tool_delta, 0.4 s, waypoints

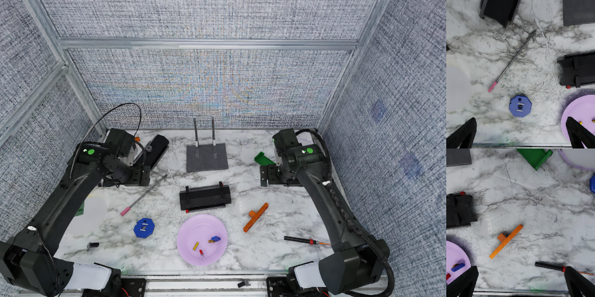R 191 663 416, -2 95 32, 100 2 1, 95. L -302 659 414, -1 94 34, 100 1 2, 95. Camera 887, 0 76 65, 100 -1 0

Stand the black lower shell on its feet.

R491500489498497499500 L489503489500496501500
